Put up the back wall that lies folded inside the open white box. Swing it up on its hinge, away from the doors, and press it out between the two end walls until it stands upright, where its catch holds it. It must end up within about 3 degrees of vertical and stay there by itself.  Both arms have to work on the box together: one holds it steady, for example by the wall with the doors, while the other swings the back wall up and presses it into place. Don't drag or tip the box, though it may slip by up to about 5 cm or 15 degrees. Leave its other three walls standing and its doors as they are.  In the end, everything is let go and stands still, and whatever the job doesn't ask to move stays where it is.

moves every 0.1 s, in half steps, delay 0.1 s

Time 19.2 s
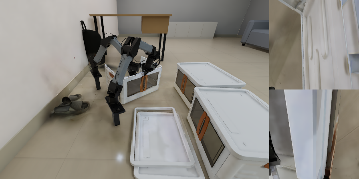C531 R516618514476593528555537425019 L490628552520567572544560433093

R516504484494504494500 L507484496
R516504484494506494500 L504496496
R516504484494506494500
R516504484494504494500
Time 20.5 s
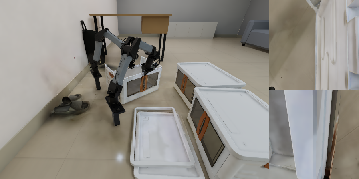C531 R516618514476593528555537425019 L482613567517577562555545429093

R516504484494504494500 L439516547472498514500
R516504484494504494500 L438522545470500515500
R516504484494506494500 L445526532475502514500
R516504484494506494500 L445528532477504514500
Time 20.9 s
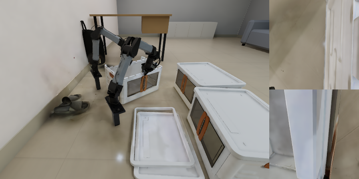C531 R516618514476593528555537425019 L475610578513584553558536427093

R516504484494504494500 L442530535480506517500
R516504484493504496500 L432524551490504518500
R516504484494506494500 L426518562501504521500
R518504484494506494500 L432516556511502523500
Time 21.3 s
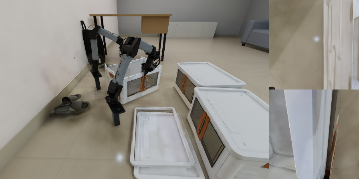C531 R516618514476593528555537425019 L471610582516590541557525422093

R518504482493506496500 L433516558517500526500
R518504482493506496500 L443522545515502524500
R518504482493506496500 L452524531510504521500
R518504482493506496500 L458528523508500520500
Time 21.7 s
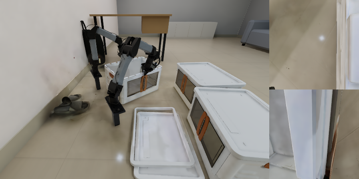C531 R516618514476593529555537425019 L466608589513589544556530423093

R520504480493506496500 L463530517508498517500
R518504482493506496500 L467530513507496516500
R518504482493506496500 L467534507506496517500
R520504480493506496500 L472536503504496516500
R520504480493506496500 L473538499503496514500
R518504482493506496500 L477540494501498513500
R518504482493506496500 L477540494501498513500
R518504482493506496500 L476540496501498513500
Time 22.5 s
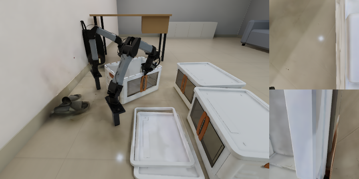C531 R516618514476593529555537425019 L466608589514589544555530422093

R518504482493506496500 L476540496500498514500
R518504482493506496500 L476538496500498514500
R520504480493506496500 L476538496501498513500
R520504480493506496500 L476538496501498513500
R520504480492506494500 L480534497501498513500
R520504480492506494500 L486524500501498510500
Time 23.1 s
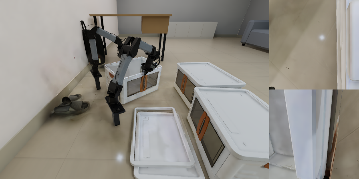C531 R516618514476593529555537425019 L465611588512589544555531422093

R520504480492506494500 L490518501500498508500
R520504480492506494500 L490514501500498506500
R520504480492506494500 L492512503500498506500
R520504480492506494500 L493508501
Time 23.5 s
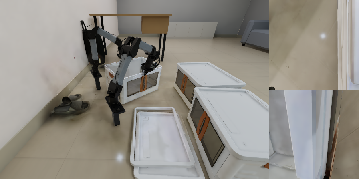C531 R515618514476593529555538425019 L464612588510589544555532423093

R520504480492506494500 L494504503
R520504480492506494500 L497502503
R520504480492506494500
R520504480492506494500
R514492489492506494531 L507502490499500499500
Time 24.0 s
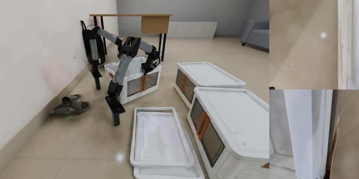C531 R515618514476593529555538425019 L464613588509589544555532423093

R510478496492506494531 L516502479496500499500
R511470497493506493516 L526486469494500494500
R513464501496506493500 L538468462492502489500
R514450500499504493500 L552436456492502483500
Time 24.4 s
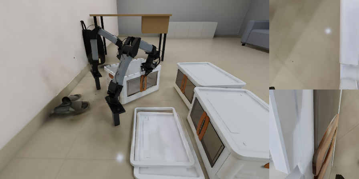C531 R516617513477593527555535424050 L461615587501589546553538424093

R513436499500504494500 L564412456492502480500
R520418494501504493500 L567398456493500479500
R521408490503502494500 L564398456492500477500
R527404485504500493500 L558398459490500479500
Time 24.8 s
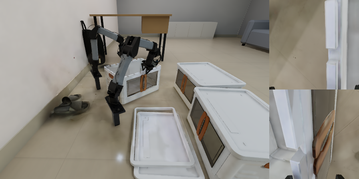C531 R517609511477594524553533422050 L464604583501589546552539424093

R530408479506498492500 L554398461490500479500
R530422476504498493500 L550406462492500480500
R527434476504496493500 L547414465492502480500
R517458489503496494500 L540440469490502482500
